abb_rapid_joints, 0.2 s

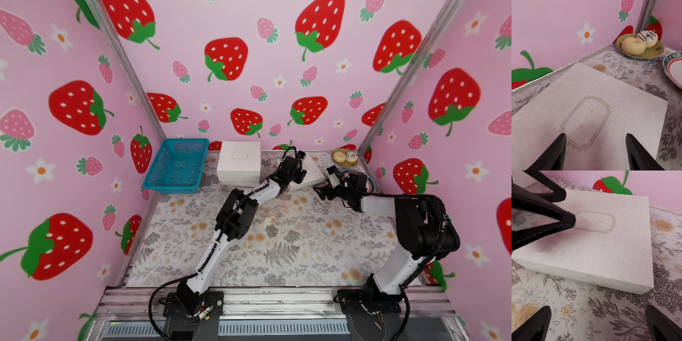R joints -1 106 50 20 -27 -18, 459 -240 65, 72 44 -53, 51 -86 -2, 90. L joints -40 146 116 5 1 0, 540 -136 91, 69 -59 -42, -65 -76 0, 58. Camera -51 89 798, 64 -1 -77, -1 -100 0
T_ROB_R: MoveAbsJ [-1.1,106.1,49.7,19.7,-27.1,-17.8], vmax, fine, tool0;
T_ROB_R: g_MoveTo 89.7;
T_ROB_L: MoveAbsJ [-39.5,145.7,115.8,5.0,1.0,0.5], vmax, fine, tool0;
T_ROB_L: g_MoveTo 58.0;

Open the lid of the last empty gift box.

T_ROB_R: MoveAbsJ [-2.5,110.6,48.3,25.7,-25.3,-18.6], vmax, fine, tool0;
T_ROB_R: g_MoveTo 95.1;
T_ROB_L: MoveAbsJ [-38.9,150.2,124.1,0.5,2.3,1.4], vmax, fine, tool0;
T_ROB_L: g_MoveTo 61.7;
